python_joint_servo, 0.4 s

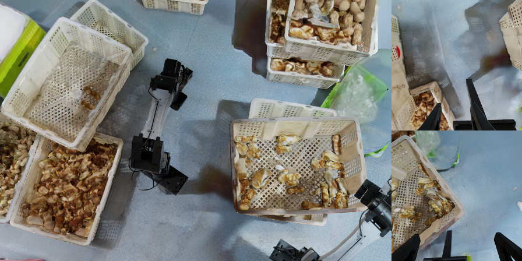R joints -13 77 98 -84 -5 -11, 279 -362 679, 46 -2 -89, -3 -100 1, 94. L joints 23 75 62 -68 3 25, 229 393 515, 17 1 -99, -4 -100 -1, 37. Camera -241 -17 2209, 24 16 -96, 56 -83 0
right.servo_j([-0.234, 1.352, 1.710, -1.458, -0.085, -0.190])
right.gripper.move(0.094)
left.servo_j([0.394, 1.315, 1.090, -1.189, 0.060, 0.429])
left.gripper.move(0.037)

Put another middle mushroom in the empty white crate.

right.gripper.move(0.095)
left.servo_j([0.094, 1.282, 1.138, -1.241, 0.080, 0.368])
left.gripper.move(0.036)
